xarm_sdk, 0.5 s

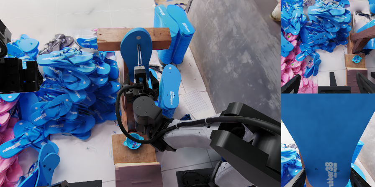R 358 -16 436, 100 -2 -7, -1 -100 10, 70. L 271 285 579, 45 0 -89, 1 -100 1, 92. Camera 23 41 951, 46 -9 -88, -10 -99 5
right.set_servo_cartesian([358.2, -16.3, 436.2, 126.8, -83.0, 52.4])
right.set_gripper_position(652)
left.set_servo_cartesian([270.7, 285.1, 579.5, 179.6, -26.8, 1.0])
left.set_gripper_position(848)

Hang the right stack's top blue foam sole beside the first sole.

right.set_servo_cartesian([359.0, -15.7, 436.2, 126.6, -83.1, 52.3])
right.set_gripper_position(850)
left.set_gripper_position(850)
